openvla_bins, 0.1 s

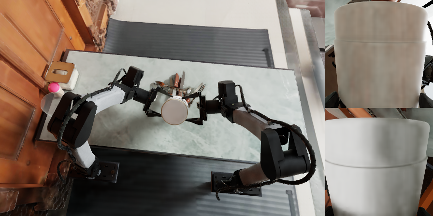R 98 4 822, -96 7 28, 12 98 13, 92. L 15 -10 828, 91 37 18, 40 -90 -19, 91. Camera 897, 1 -37 -93

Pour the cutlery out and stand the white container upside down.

128 124 127 118 131 128 245 129 124 127 119 121 129 242
